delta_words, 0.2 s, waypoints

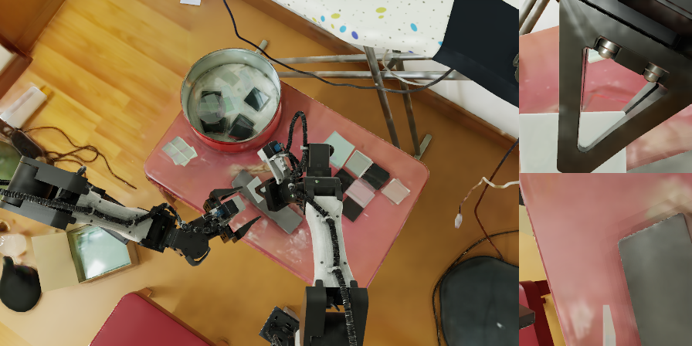R 0 933 167, -69 71 15, 68 56 47, 3. L -30 921 130, 81 28 51, 52 2 -85, 78. Camera 1038, 0 98 22, 100 0 0

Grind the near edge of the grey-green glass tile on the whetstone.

R left 20 away 20 tipaway 12 ccw 8 tipright 15 close 3 L left 60 down 10 near 40 tipnear 2 ccw 5 tipright 2 open 1
